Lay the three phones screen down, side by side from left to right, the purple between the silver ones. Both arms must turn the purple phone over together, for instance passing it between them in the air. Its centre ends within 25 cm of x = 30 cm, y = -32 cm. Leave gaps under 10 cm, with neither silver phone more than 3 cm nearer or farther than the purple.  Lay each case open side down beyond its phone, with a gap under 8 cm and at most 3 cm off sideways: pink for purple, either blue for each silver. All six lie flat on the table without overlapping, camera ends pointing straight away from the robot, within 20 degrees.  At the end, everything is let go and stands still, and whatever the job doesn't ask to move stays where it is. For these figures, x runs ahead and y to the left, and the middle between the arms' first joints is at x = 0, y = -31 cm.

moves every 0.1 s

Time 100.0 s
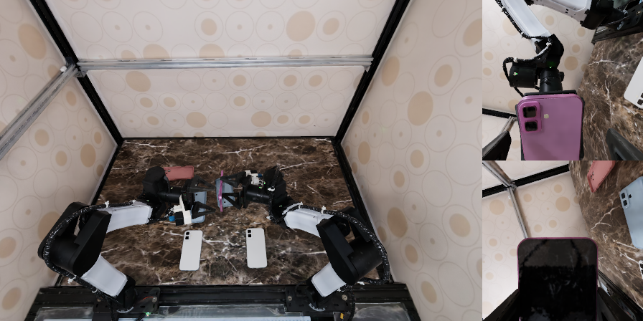C550 R486665360406515531505595469071 L482664347599503489494595471095

R500504499 L512503508500492501500
R500503499 L510503508500493501500
R500503498 L510502507500493501500
R500502498 L509502507499493501500
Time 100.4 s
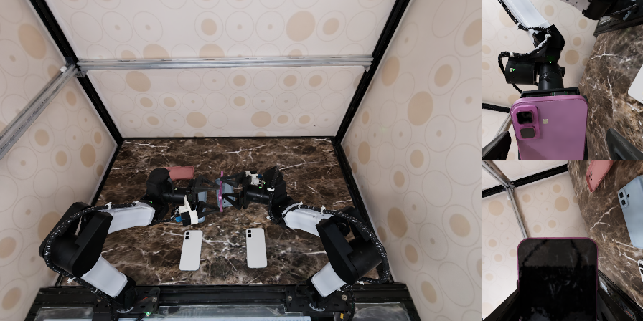C550 R486665360406515531505595468071 L486664348600505495494595471095

R500501498 L507502506499495501500
L506501505499495501500
L506502505499495501500
L505501504499496501500
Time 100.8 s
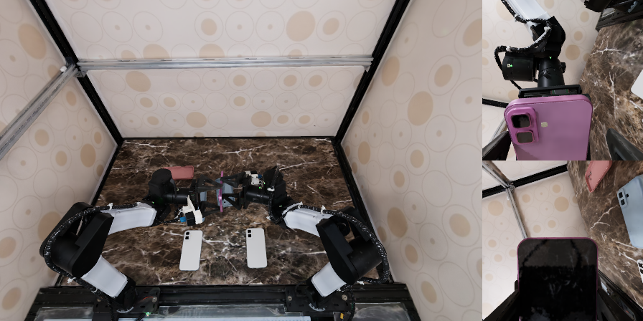C550 R486665360406515531505595468071 L487665349600506499494595471095

L503501502
L501500502
hold
hold
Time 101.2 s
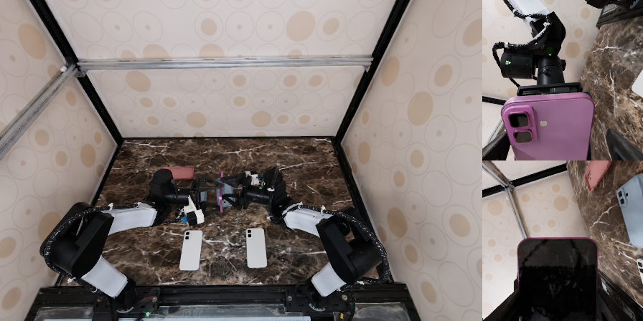C550 R486666360406516530505594468071 L488665350600506501494595470095

hold
hold
L501499499500500499465
L500499499500500499465
L500499499500500500481
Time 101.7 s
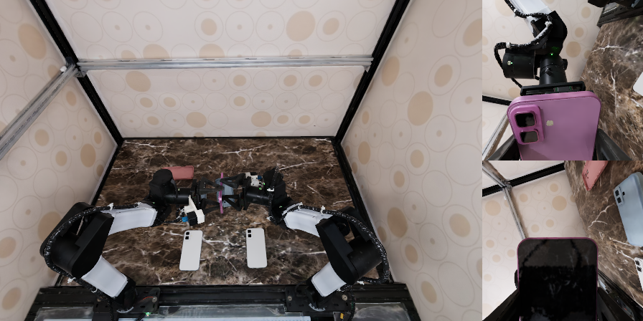C550 R486667359406517530506594467071 L488665350600506502495595470072

R499496502 L500500499500501500489
R499496502 L500500499500501500489
R499496502 L500500499500501500489
R499496502501501501524
R500496502501501501524
